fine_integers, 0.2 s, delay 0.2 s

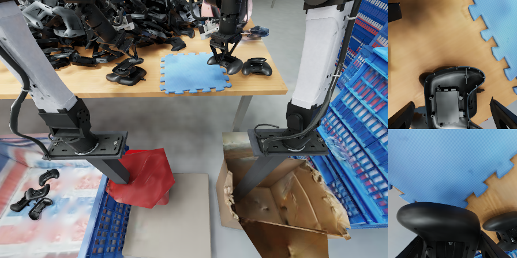R 317 -131 102, -2 -2 -100, 76 -65 0, 65. L 366 250 85, 27 -28 -92, -49 -86 12, 92. Camera -249 -3 418, 59 -2 -81, -2 -100 1
31734,-13056,10162,28436,13057,-370,6515,36560,25027,8529,28047,-7026,4903,9180

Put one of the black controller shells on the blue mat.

30459,-7394,8715,21304,23161,101,5927,36554,25028,8553,28046,-7030,4914,9180
